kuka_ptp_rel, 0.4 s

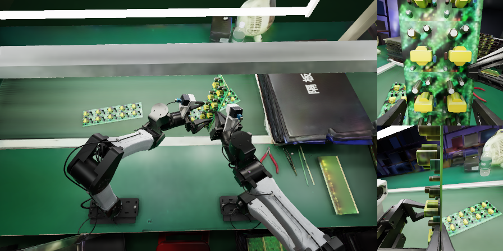R joints 27 48 28 8 12 16, 308 -151 246, 95 25 -19, 21 -95 -25, 3. L joints -36 108 53 53 39 -9, 338 -110 204, 26 -97 -2, -95 -26 17, 86. Camera 0 -38 859, 40 -1 -92, -2 -100 0

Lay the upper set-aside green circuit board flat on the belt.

R: GRIP(0.0)
L: PTP_REL {A1 -0.02, A2 -0.08, A3 0.07, A4 -0.18, A5 -0.02, A6 0.04}
L: GRIP(85.2)
